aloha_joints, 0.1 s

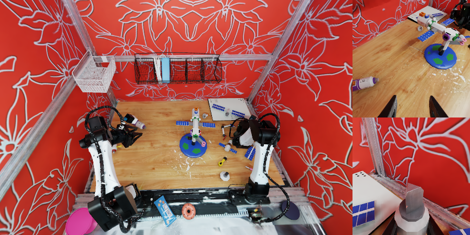R joints -5 131 48 76 44 5, 459 -467 63, 63 -77 -8, -77 -64 0, 37. L joints 27 64 63 -64 55 61, 259 275 264, 58 -64 -51, -75 -67 -1, 42. Camera -148 96 863, 64 -2 -77, -3 -100 1
[0.463, 1.120, 1.103, -1.119, 0.968, 1.067, 0.45, -0.089, 2.284, 0.831, 1.331, 0.774, 0.090, 0.40]

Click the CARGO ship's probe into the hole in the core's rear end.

[0.463, 1.120, 1.103, -1.119, 0.968, 1.067, 0.45, -0.082, 2.191, 0.826, 1.249, 0.748, 0.072, 0.00]
